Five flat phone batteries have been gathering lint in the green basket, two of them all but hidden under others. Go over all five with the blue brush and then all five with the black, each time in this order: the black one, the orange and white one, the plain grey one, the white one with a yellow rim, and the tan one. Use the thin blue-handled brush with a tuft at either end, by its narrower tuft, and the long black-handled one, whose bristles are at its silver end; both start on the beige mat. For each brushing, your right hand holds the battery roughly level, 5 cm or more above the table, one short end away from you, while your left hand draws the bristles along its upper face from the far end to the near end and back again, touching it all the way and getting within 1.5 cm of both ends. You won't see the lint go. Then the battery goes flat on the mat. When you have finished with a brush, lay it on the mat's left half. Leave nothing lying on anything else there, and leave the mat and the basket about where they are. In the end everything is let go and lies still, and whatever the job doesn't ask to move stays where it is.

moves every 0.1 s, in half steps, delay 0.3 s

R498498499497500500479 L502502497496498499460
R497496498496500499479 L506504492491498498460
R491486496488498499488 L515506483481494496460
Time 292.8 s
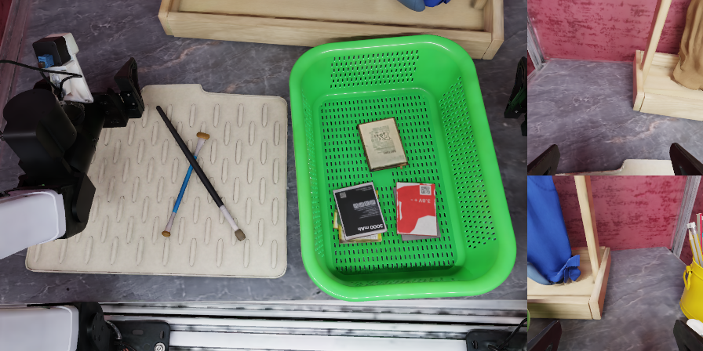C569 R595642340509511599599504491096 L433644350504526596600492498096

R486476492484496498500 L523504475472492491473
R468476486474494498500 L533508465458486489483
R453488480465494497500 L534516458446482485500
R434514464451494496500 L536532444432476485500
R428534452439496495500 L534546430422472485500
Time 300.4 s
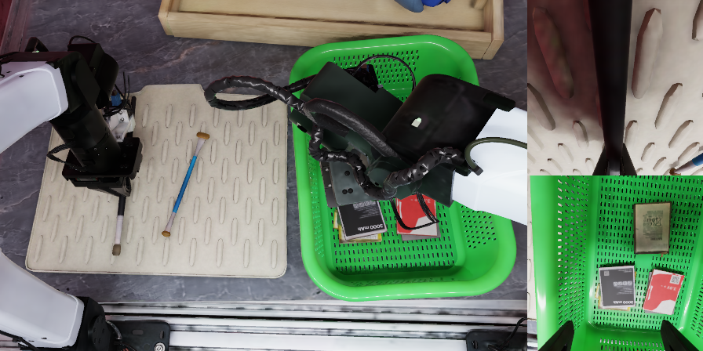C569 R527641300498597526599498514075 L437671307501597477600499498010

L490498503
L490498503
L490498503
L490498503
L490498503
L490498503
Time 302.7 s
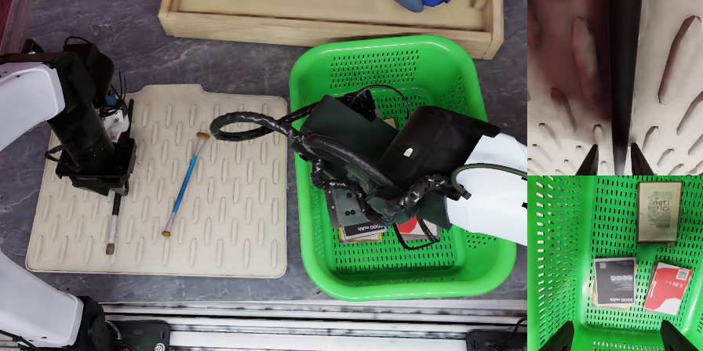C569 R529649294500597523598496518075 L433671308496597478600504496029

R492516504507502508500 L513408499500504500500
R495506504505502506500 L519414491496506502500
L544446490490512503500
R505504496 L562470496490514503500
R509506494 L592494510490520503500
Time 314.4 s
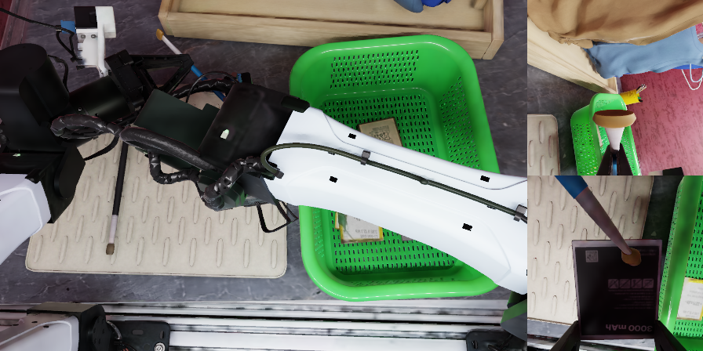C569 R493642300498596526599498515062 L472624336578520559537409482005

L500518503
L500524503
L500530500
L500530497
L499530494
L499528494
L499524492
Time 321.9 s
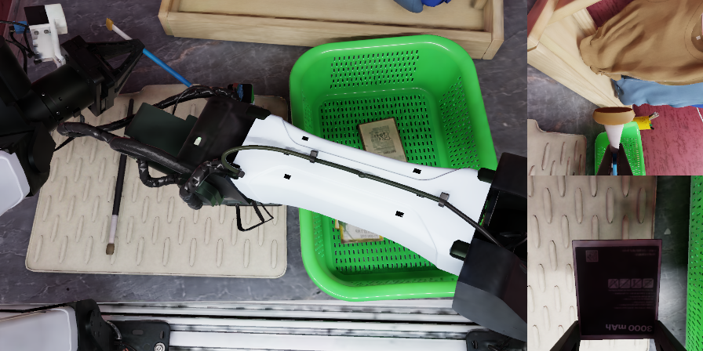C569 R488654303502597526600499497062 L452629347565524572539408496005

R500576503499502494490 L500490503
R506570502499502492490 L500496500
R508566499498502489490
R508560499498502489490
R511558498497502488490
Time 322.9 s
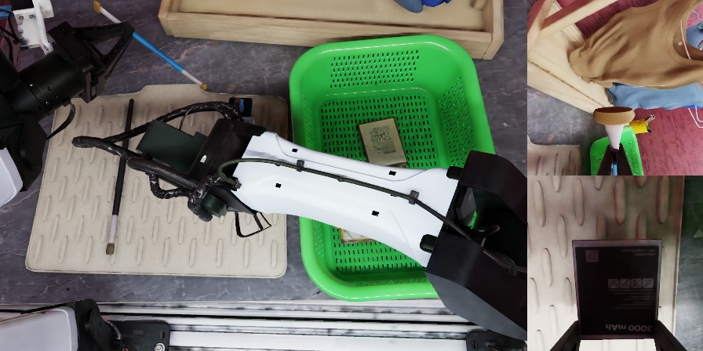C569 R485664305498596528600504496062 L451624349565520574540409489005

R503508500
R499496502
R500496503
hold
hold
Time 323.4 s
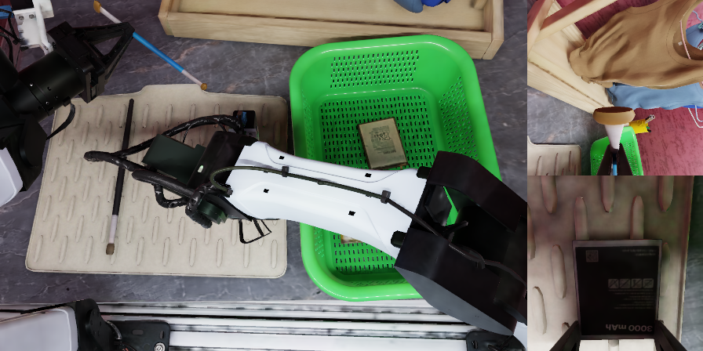C569 R487671304503596527600498495062 L451624349565520574540409489005

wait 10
R500498500499500502514
R498498499499500502513
R498498499499500502509
hold
hold
hold
hold
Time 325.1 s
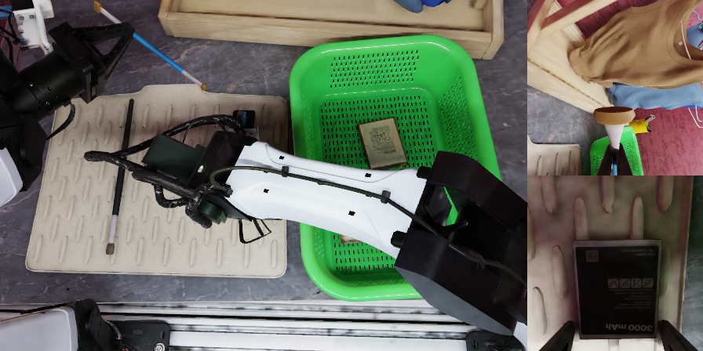C569 R487671304503596527600498495074 L451624349565520573540409490005

hold
R498484499502500501500
R498472499503500500500
R498434499510500500500
R498396503517500500500
R499354504526500502500
R502326504532502501500
R522328501531502498500
R543342499528504493500
R582390490518506489500
R602426486511506488500
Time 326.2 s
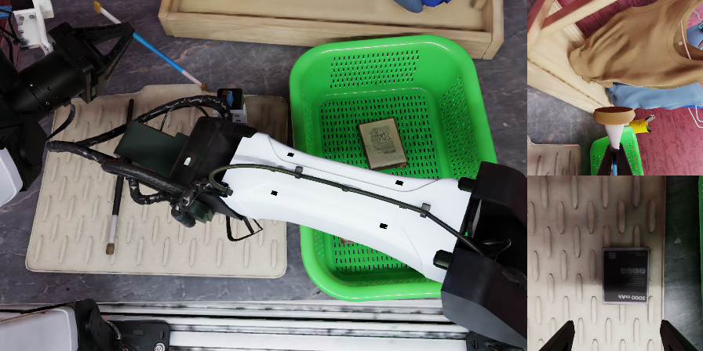C569 R484651304500593537600501496074 L451624349565520573540409490005

R631476477502506491500
R642512475495504494500
R644540477490504497500
R629552483486502505500
R617558479484500508500
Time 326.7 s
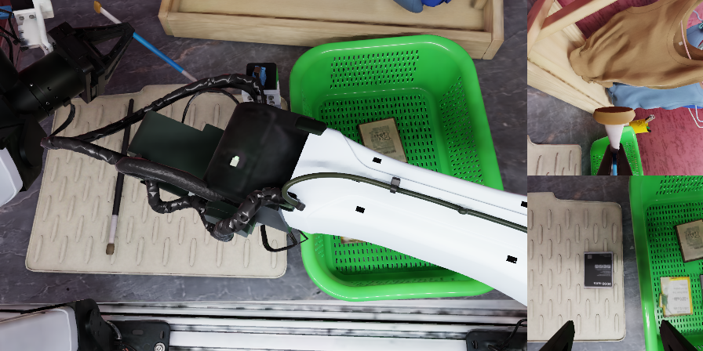C569 R501633300504590544600498495074 L451624349565520573540409490005

R612562476483498510500
R608562475483498510500
R605564475483496510500
R581564480486496509500
R559562484487494508500
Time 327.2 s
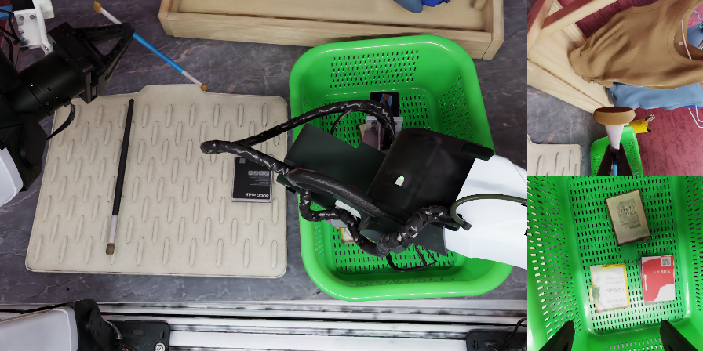C569 R532644294508593535599495490074 L451624348565520573540409490005

R522552494492492507500
R500544500495492506500
R488526503498494506500
R488514503498496506500
R490510503
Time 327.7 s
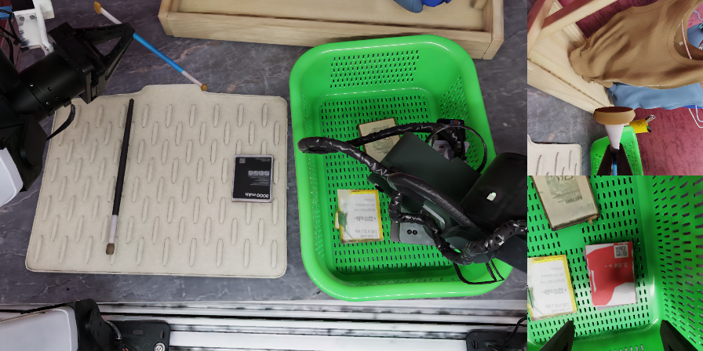C569 R550656290507596527599496490074 L451624348565520573540409490005

R496510499
R498510499
R501510498
R501510498
R501508498
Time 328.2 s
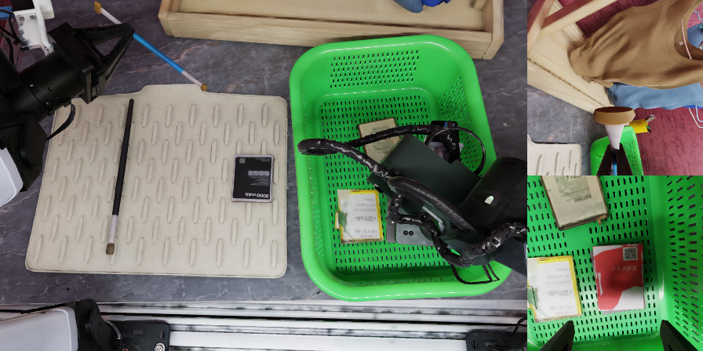C569 R548658291503596527600499491074 L451624348565520573540409490005

R500504497
hold
hold
hold
R503510500500498500500
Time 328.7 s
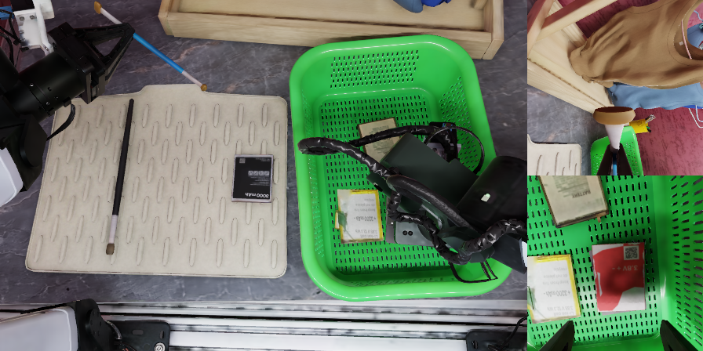C569 R548659291503597526600499492074 L451624348565520573540409490005

R503522500500494500500
R504542501500492500500
R502554504502492501500
R497550508503494502500
R491540508505496504500
R486524512505496506500
R486516512505498506500
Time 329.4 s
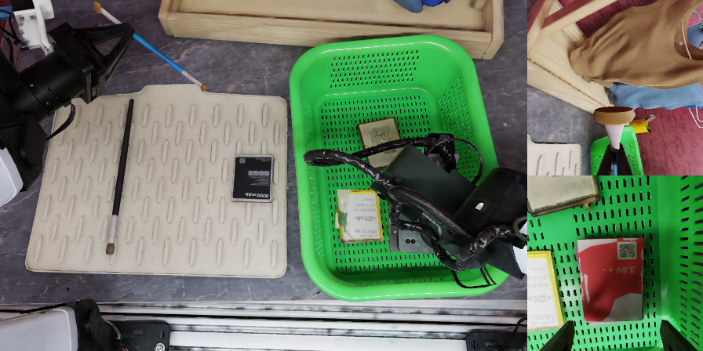C569 R550665289504597524600497495074 L451624348565520573540409490005

R488510509505498504500
R492508507
R494504505
R498504503
R499504502
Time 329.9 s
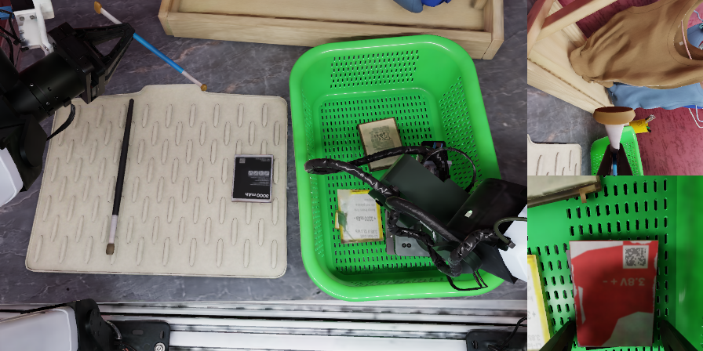C569 R549671290503597525600498496074 L451624348565520573540409490005

R500504500
R500504500
R500504500
R503504500
R503504500
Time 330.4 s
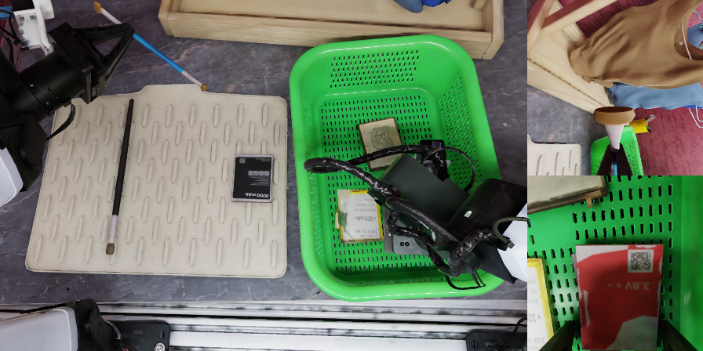C569 R549671291502596526600499497074 L451624348565520573540409490005

R503496500
R503488500
R503488500
R503488500
R501488498
R503488500
R502488501
R502488501
R498490503
R496490505
R495492506
R494492508
R495496506
R495498504
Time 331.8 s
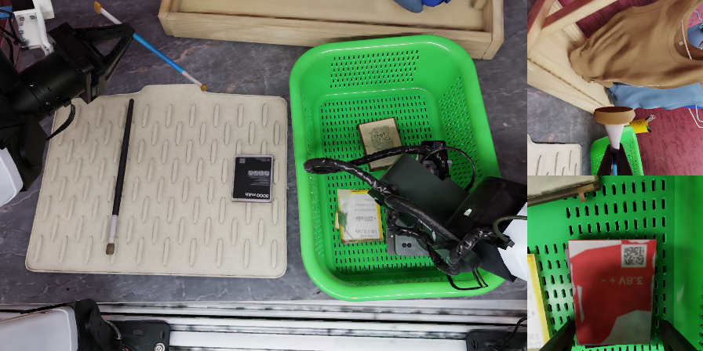C569 R550671290504597525600497496074 L451624348565520573540409490005

hold
hold
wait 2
R499500502499500502472
R499500502499500502472
R500500500499500502485
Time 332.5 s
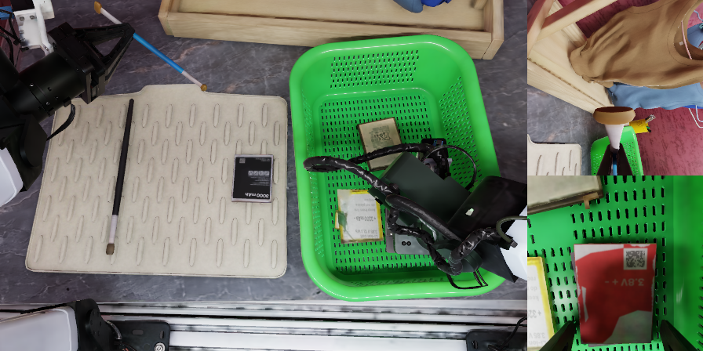C569 R549670290503597526600498496074 L451624348565520573540409490005

R498500499499500502490
R498500499500500500490
R498500499500500500490
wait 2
R500488500
R500474500
R494438501
R490406500
R468382499
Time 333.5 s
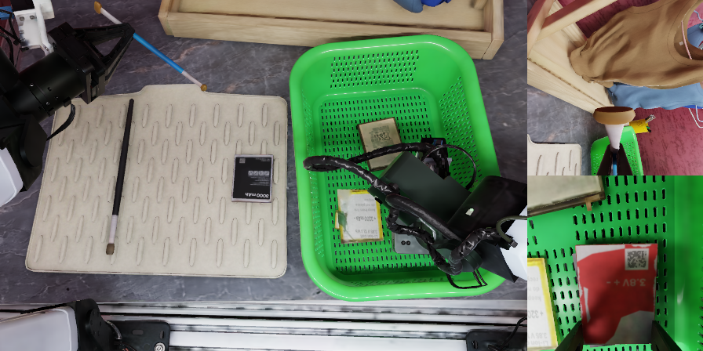C569 R549669291502596526600498496056 L451624348565520573540409490005

R455374494494498495490
R433394493492496491490
R421422496489496485490
R402466498489492482490
R390490504490492483490
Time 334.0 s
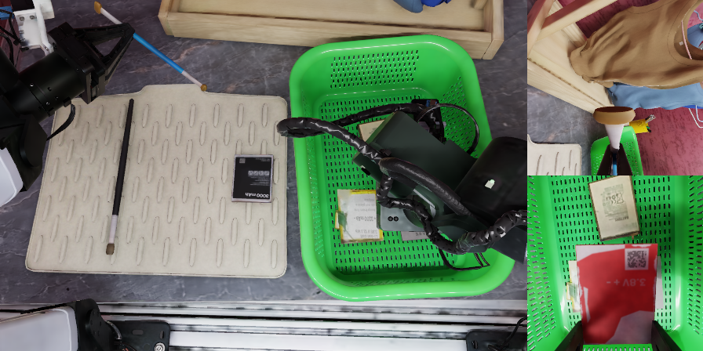C569 R538646295495595531600506499056 L451624348565520573540409490005

R381512510493490485490
R377524516497488488490
R387528516497488490490
R401528514499490492490
R434524509499492492490 L512500491
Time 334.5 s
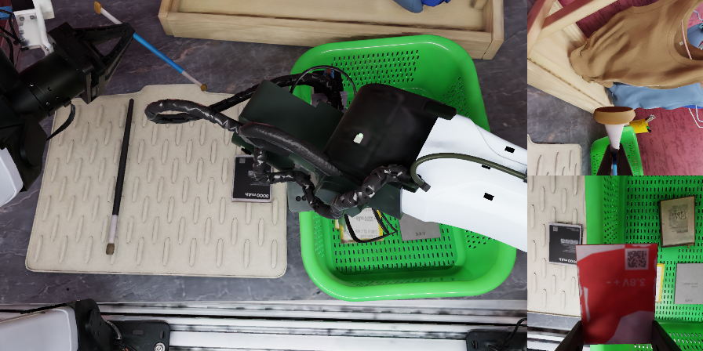C569 R512637297495596527600503508056 L451624348565520573540409490005

R459520505499494492490 L520500483500504500495
R488518499498498489490 L551498461501512498495
R501516498498498489490 L578488441504520501495
R507518498498498489490 L597484435506526499495
R510518497498500489490 L596484444506526499495
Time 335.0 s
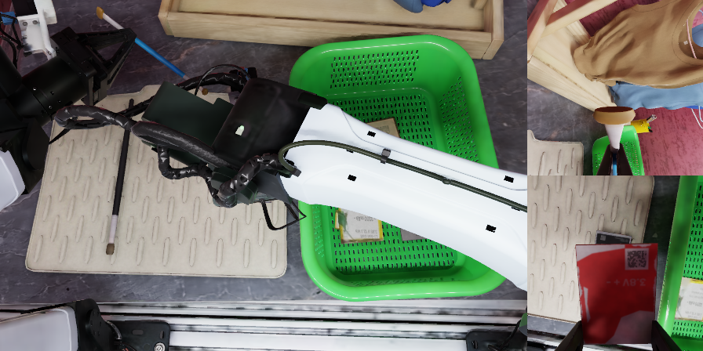C569 R493640301493596527599503514056 L452626347565522573540409492005

R507518498499498492490 L572498463503520500495
R506518499499498492490 L553508475501516498495
R503516500500500493490 L531508485502510497495
R500512503 L524512488502508497495
R499504504 L516510492501506498495
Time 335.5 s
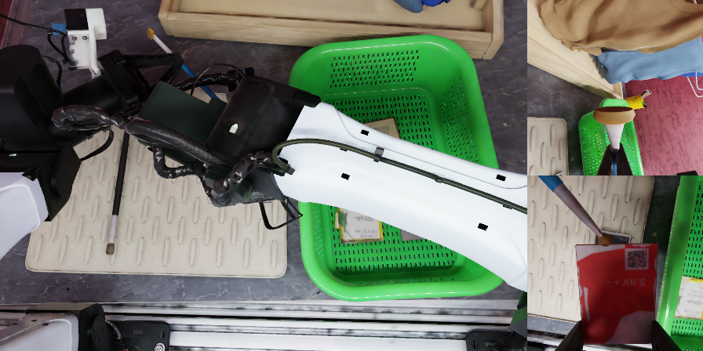C569 R493640300495596526599501514056 L469626337575521562539409484005

R500498503 L514504495502506497495
R499494502 L512500494501506498495
R499494502 L512502494
R497494500 L512502494
R499494502 L510502493
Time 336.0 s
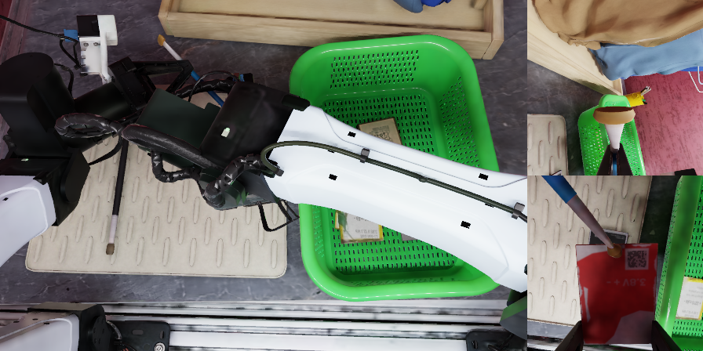C569 R494642300499597525599498514056 L471629336577520561538409483005

R499496502 L510502493
R497496500 L510502493
R497496500 L510502493
R498496499 L509502494
R500496500 L505502496
L502502497
hold
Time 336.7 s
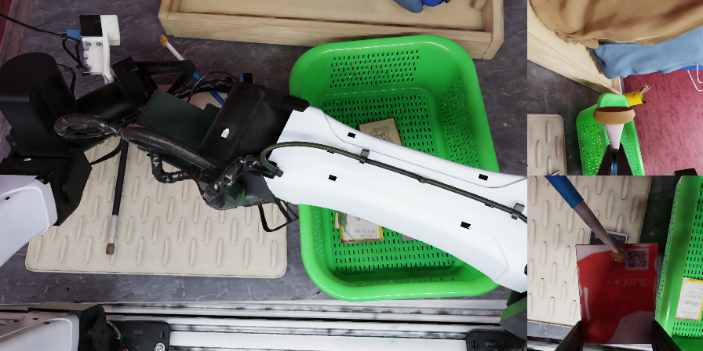C569 R493642300499597526599497514056 L472629336578520560537409483005

hold
hold
hold
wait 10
L500502493
L502504484
